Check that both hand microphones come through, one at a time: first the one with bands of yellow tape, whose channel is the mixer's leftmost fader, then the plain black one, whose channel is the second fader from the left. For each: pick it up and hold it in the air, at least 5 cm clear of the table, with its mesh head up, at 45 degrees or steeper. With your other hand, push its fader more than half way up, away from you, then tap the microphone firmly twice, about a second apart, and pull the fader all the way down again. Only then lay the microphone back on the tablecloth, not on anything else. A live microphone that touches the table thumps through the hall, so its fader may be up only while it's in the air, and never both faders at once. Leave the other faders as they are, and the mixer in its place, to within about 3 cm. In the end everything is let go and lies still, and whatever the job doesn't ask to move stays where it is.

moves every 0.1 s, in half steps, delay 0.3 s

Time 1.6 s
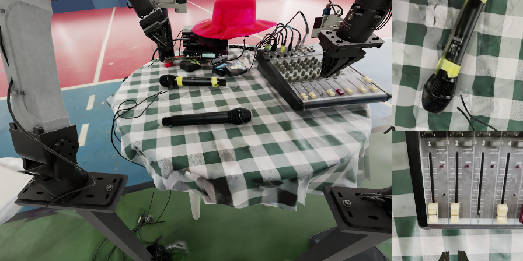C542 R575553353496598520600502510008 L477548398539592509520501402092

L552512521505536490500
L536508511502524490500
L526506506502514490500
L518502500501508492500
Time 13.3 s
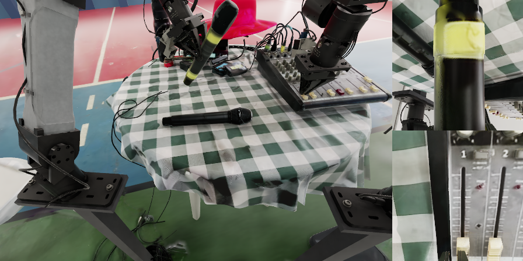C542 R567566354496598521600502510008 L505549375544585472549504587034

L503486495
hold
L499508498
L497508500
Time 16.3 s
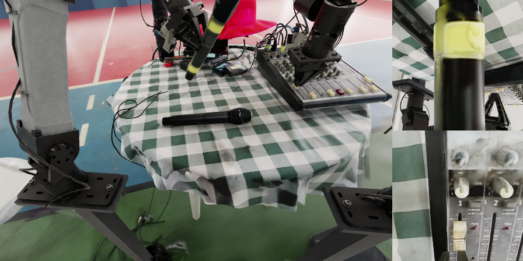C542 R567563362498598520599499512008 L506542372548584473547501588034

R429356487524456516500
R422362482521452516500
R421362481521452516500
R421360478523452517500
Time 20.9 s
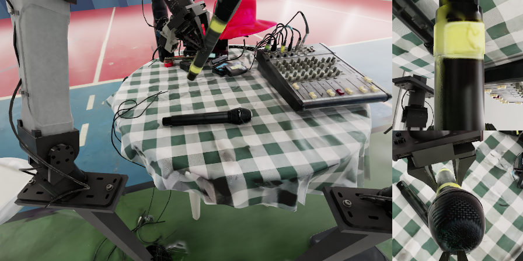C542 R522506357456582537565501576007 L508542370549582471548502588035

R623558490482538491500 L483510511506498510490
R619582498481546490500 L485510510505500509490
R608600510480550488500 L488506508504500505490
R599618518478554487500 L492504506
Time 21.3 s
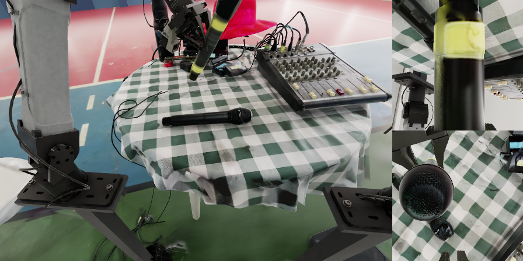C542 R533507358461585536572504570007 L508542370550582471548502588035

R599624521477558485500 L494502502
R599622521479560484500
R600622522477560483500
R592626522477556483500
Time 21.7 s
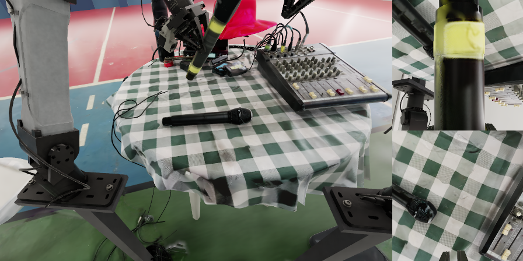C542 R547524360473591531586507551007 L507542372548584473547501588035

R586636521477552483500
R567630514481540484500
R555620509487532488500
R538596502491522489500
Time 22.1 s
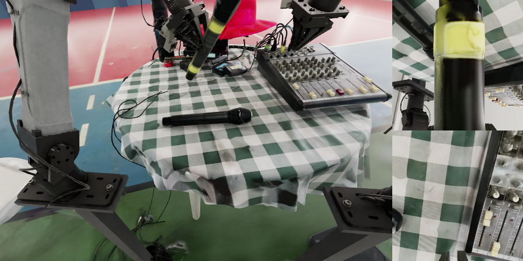C542 R559543365487596526596506527007 L506543372547584473548501588035

R533578496494516492500
R528550492495512494500
R526530491495510494500
R525518492498508494500
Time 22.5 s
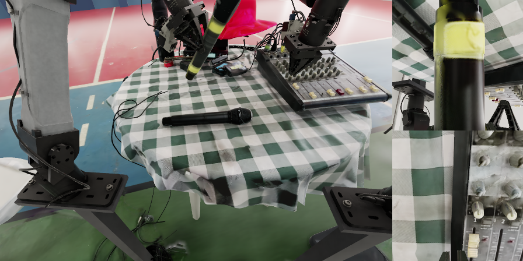C542 R563560368493597522599504515007 L506543372547584473548501588035

R523516493498508494500
R523516493498508494500
R525516492498508494500
R520514493498508494500
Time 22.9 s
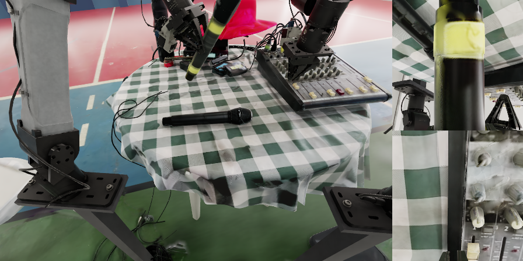C542 R563562368493597522599504514007 L506543372547584473548501588035

R513508497499506496500
R506502500
hold
hold
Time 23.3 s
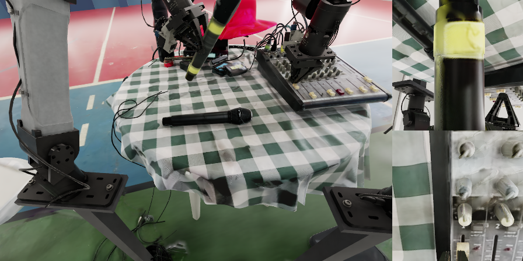C542 R566564367496598521599502511007 L506543372547584473548501588035

hold
hold
hold
R499506498
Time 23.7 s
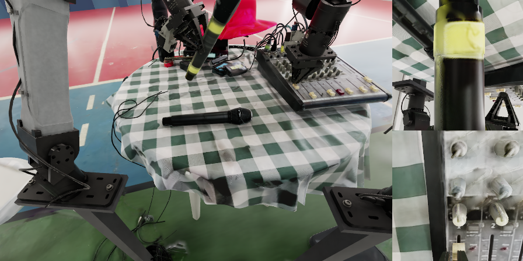C542 R566564367497598521600501510007 L506543372547584473548501588035

R498512501
R500514500
R499520496
R501526489
R502532480493498501500
R504538455490498501500
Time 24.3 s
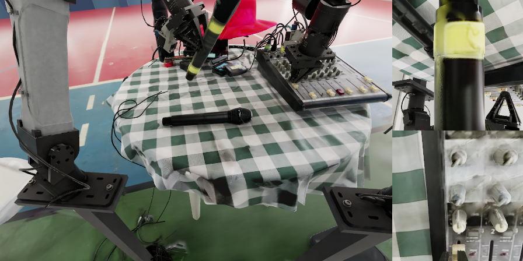C542 R566565369497597523600501510007 L506543371548584473548501588034

R505542435487498500500
R507544418483498499500
R507544413483498499500
R508542417483498496500
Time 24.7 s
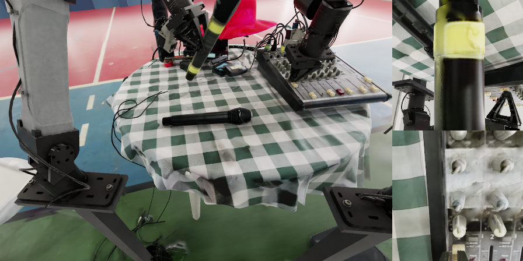C542 R566565369496596528600501510007 L506543371548584473548501588034

R508542420483500496500
R506540439483500496500
R506536455483500496500
R506512458482500494500
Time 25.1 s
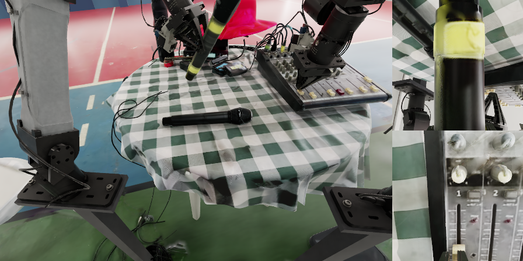C542 R567565360495596528599503510007 L506543371548584473548501588034

R507490452483500496500
R518460456488500495500
R526428475
R529412504507498499500
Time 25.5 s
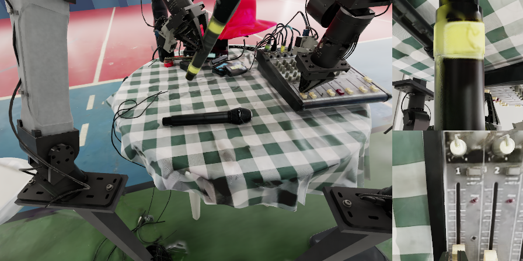C542 R568566355495597525600503509007 L506543371548584473548501588034

R531410527515496503500
R518438521513492502500
R505460512510492502500
R494468508510492502500
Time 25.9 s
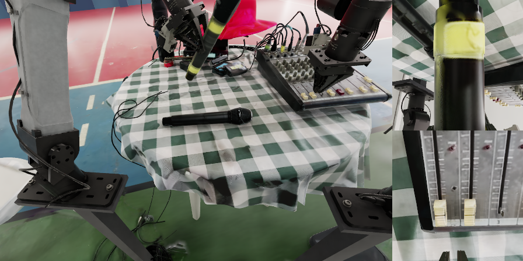C542 R573560349498599516600501506007 L506543371548584473548501588034

R494468508510494502500
R494468505508494503500
R494468505508494503500
R494474508508496503500
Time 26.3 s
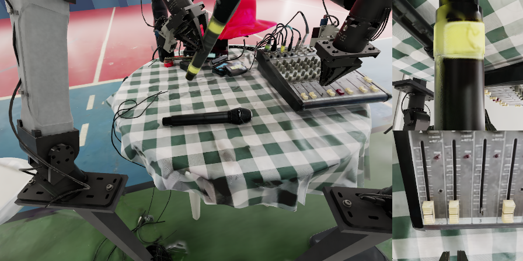C542 R575557350499598518600500507007 L506543371548584473548501588034

R495484507504496502500
R496494501
hold
hold
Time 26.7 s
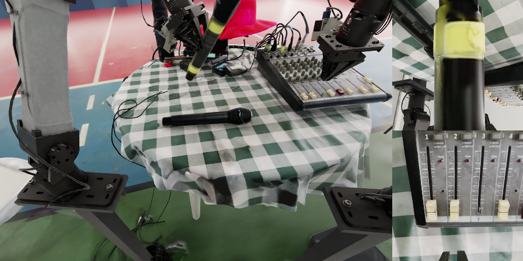C542 R575554351498598521600500509007 L506543371548584473548501588034

hold
hold
hold
hold
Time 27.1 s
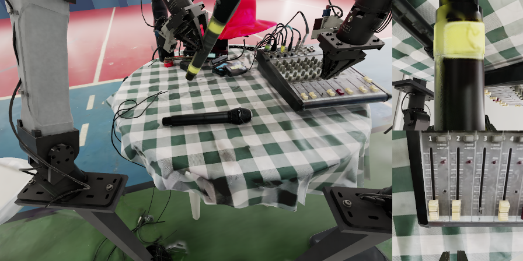C542 R575553351497598521600501510007 L506543371548584473548501588034

L500504503507512499490
L498506507513524497490
L498510513525544495490
L498514520533556490490
L500524531542570488490
L494540534543578492490
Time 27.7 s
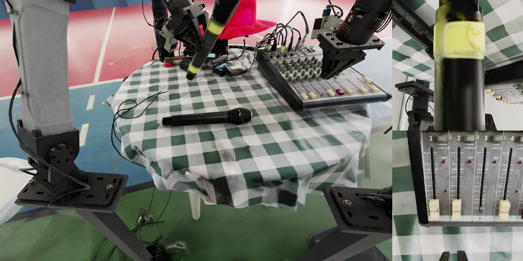C542 R575553351497598521600501510007 L506542371547584473553498585034

L494546536546582492490
L493544538549586493490
L491542536550586491490
L491542536550588491490
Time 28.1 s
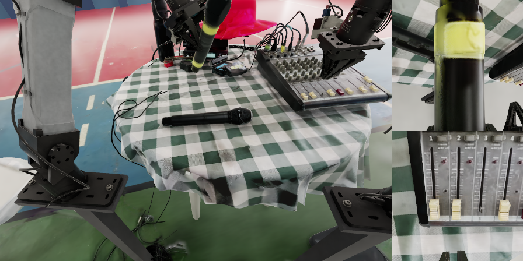C542 R575553351497598521600501510007 L506541372546585474573480566034

L490544537550588491490
L490546537552588493490
L487546537550588494490
L488546539550588494490
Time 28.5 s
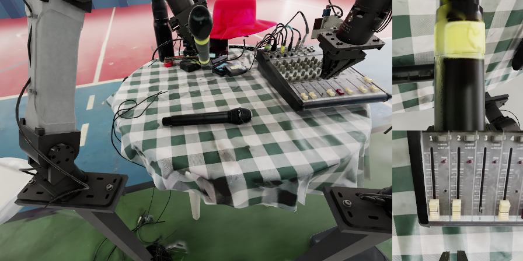C542 R575553351497598521600501510007 L505544375542588477590461519034

L488550544550588494490
L488552547550588494490
L486554546549588495490
L485556544549588495490
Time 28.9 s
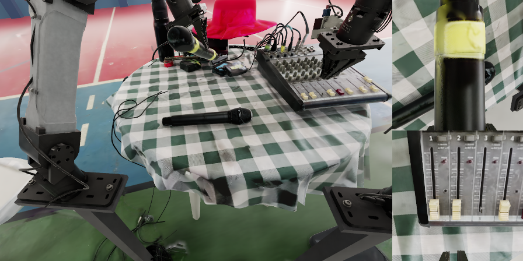C542 R575553351497598521600501510007 L504546377540590481585456471034

L484560546547588497490
L481566545547588499490
L479572552547588499490
L477580559545588501490
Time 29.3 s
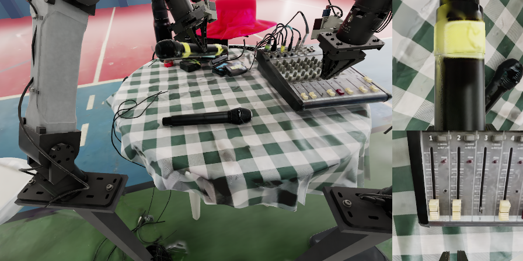C542 R575553351497598521600501510007 L503548383542590489560463429034

L474598565544586502490
L472610571545586501490
L476624555534572503490
L479634537524556506490
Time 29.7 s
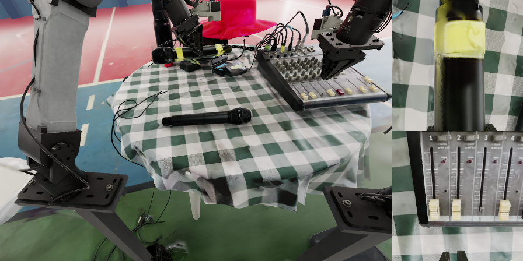C542 R575553351497598521600501510007 L500554391545589494523482404034

L486632514511536507490
L490624503502522509490
L490602498498512510490
L492586499497506508490
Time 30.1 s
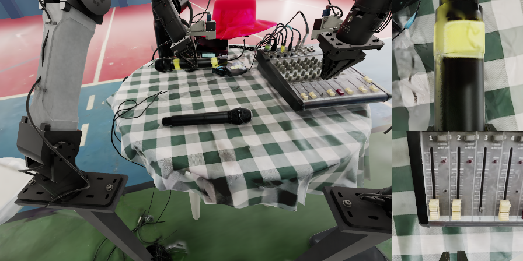C542 R575553351497598521600501510007 L497568400547588497491502400034

L492566499497504508490
L492552499497502508490
L492546499497502508490
L492544499497502508490
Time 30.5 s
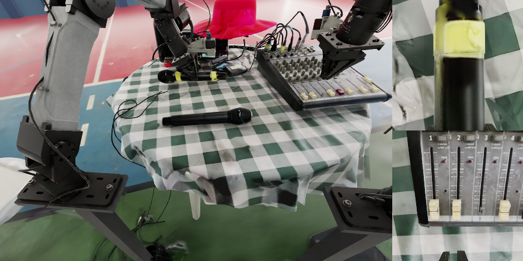C542 R575553351497598521600501510007 L497578400546589496485504401034

L492542499497502508490
L492542499497502508490
L492538499497500508490
L493526501498500507490
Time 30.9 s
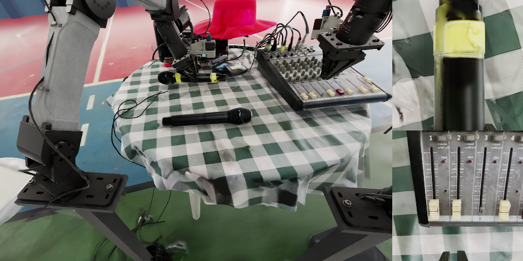C542 R575553351497598521600501510007 L497579400546589496484504401034

L496510501
L498508501
L498508501
L497508503
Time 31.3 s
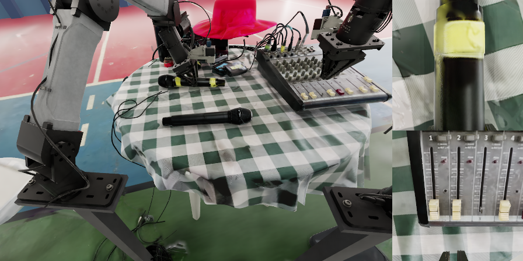C542 R575553351497598521600501510007 L496583400544590494484502401035

L498508501
L498508501
L498508501
L498508501
L498508501
L497508500498500501540
L497506500498500501540
L499504498498500501540
L503492500500500497521
L504492499500500497515
L504492499499500496505
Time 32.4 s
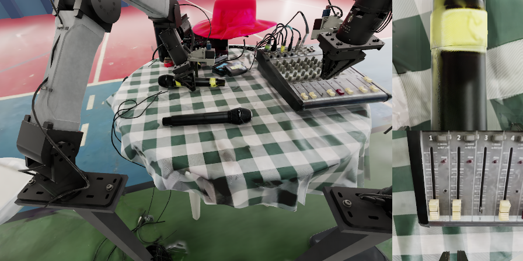C542 R575553351497598521600501510007 L495585400542591494483501401075

L504492499
L504492499
L504492499
L504458499
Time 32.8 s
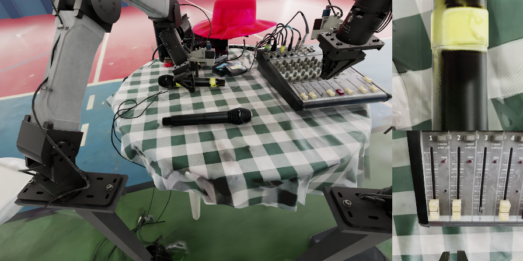C542 R575553351497598521600501510007 L495585400542591494483501401092

L504424499
L508384494503498497500
L511358485507498496500
L516356447510494499500
L522356421514492501500
L524388380512490508500
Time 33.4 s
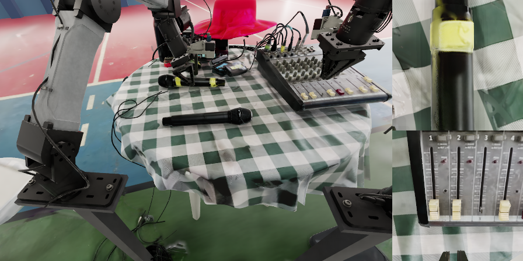C542 R575553351497598521600501510007 L494577398540591490483497401092

L520430360506486513500
L510466355501482517500
L506476359503478519500
L504474366504478517500
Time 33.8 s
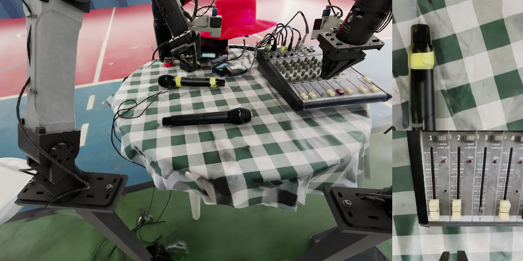C542 R575553351497598521600501510007 L498559385540592494484501401092

L503470371507476515500
L499474401508478512500
L495480426506478510500
L490486464506482508500
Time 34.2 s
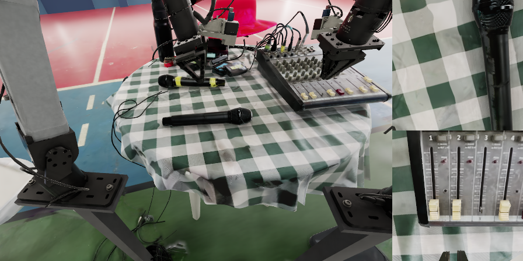C542 R575553351497598521600501510007 L502556360532595495487499401092

L487490485505486506500
L486490496505490503500
L486490496505492503500
L488490495507494502500
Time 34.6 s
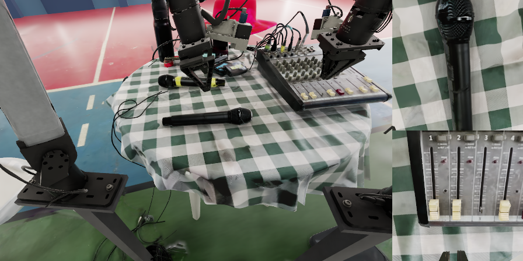C542 R575553351497598521600501510007 L503554348528596498493500400092

L488490495506496500500
L490490495
L496492498
hold
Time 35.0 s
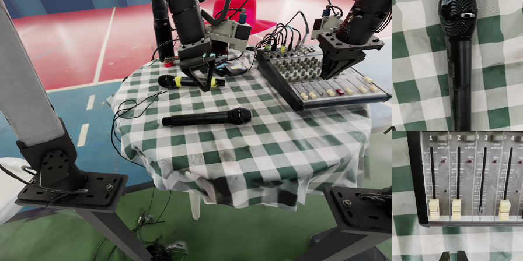C542 R575553351497598521600501510007 L503554348527596499497500400092

hold
hold
hold
hold
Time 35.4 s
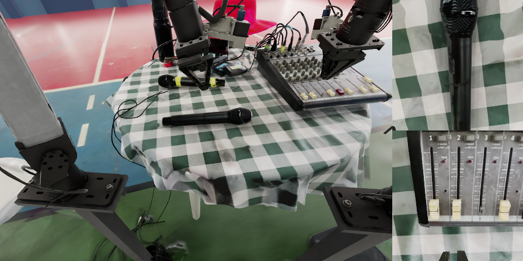C542 R575553351497598521600501510007 L502553348527596501498502400092

hold
L502532499
L503564497
L503602495497498503492
L502622493497496505492
L499622493495496507494
L494622492492496509500
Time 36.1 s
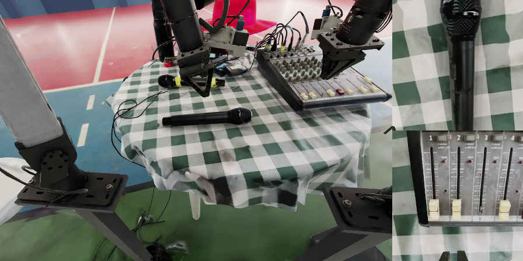C542 R575553351497598521600501510007 L503559348529596503497504400090

L492600494494498508500
L493580495494498508500
L495552497495500507500
L496534498495500507500
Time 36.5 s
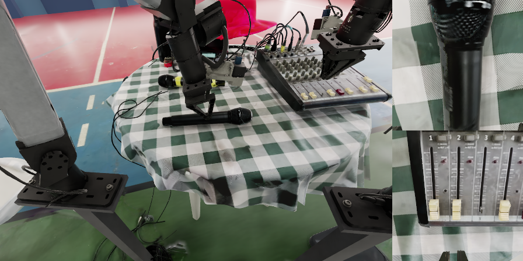C542 R575553351497598521600501510007 L504576348530595504499505400083

L496524498497500505500
L497522500
L496522498497500505500
L496520498497500505500
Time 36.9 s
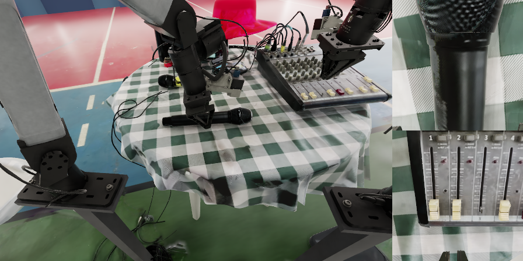C542 R575553351497598521600501510007 L503582347529596503499504400083

L497516500
L499510498
L500504500
hold
hold
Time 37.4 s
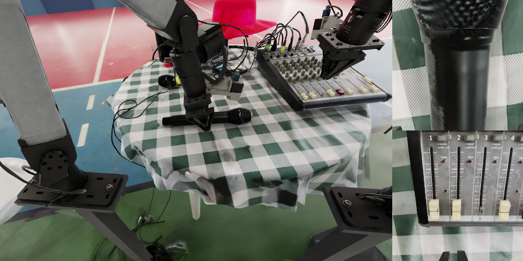C542 R575553351497598521600501510007 L503584347527596502499502400083

L500500500500500500460
L500500500500500500460
L500500500500500500460
L500500500500500500460
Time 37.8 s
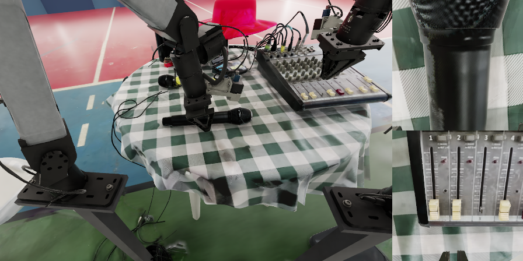C542 R575553351497598521600501510007 L503584347527596502499502400083

L500500500500500500465
L500500500500500500465
L500500500500500500465
L500466500
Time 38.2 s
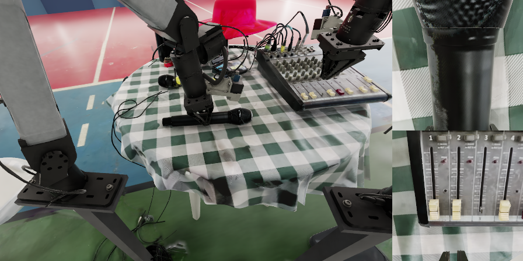C542 R575553351497598521600501510007 L503584347527596502499503400036

L500432500499500498490
L507390515500504479490
L520356533504506455490
L533344548504510431490
L536348551504514421490
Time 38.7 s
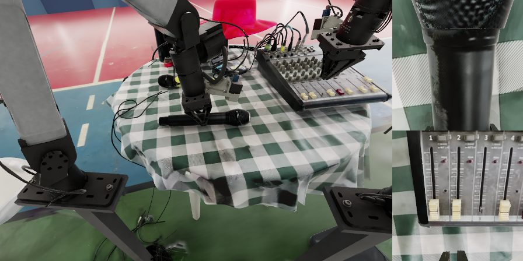C542 R575553351497598521600501510007 L500582345522598498499498400036

L532372541501520418490
L532386531498524418490
R499520508 L528392524498526418490
R499540517 L523396515497526416490
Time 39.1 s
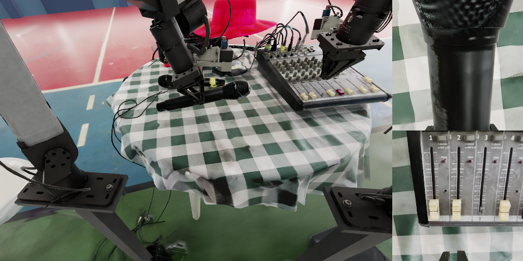C542 R575553351497598521600501510007 L501568352544590498500498400036

R498554520 L520396512498526415490
R500566506 L519394510497526416490
R500562497 L516398507495528417490
R500554494 L512406505492528420490
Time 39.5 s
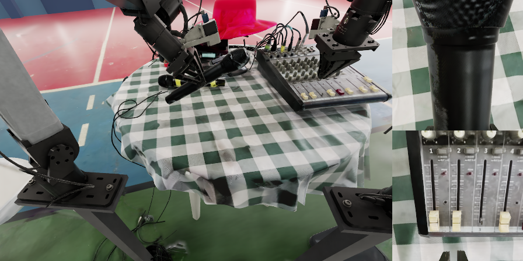C542 R574555354497597523600501510007 L503559361572570495495498400036

R501538492 L507422496491526434490
R501526489 L502430490490522445490
R502518490 L501440483492518460490
R501516492 L497450481489514472490
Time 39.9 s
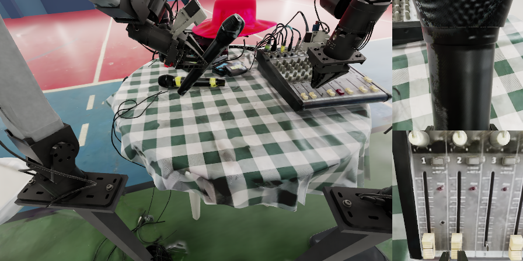C542 R574563356497598522600501510007 L506549367591541491488503401036

R501516492 L496460483492512481490
R501516492 L495464488496510483490
R501514492 L495466491498508486490
R502508496 L494468492498508486490
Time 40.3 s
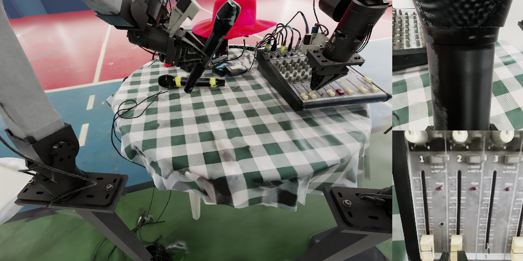C542 R574564356497598521600501510007 L507545366595528485484503401036

R502504499 L496470493500506487490
L499474493499506490490
L499480493500504494490
L499486496
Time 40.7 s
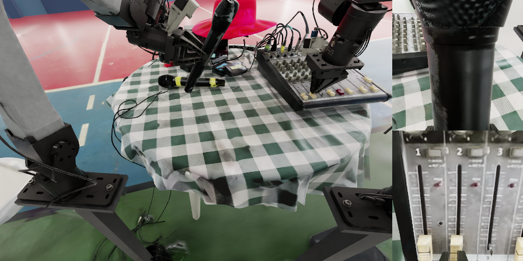C542 R574565355497598520600501510007 L507544366596525483483502402036

L500488500
L500488503
L500490503
L500490503
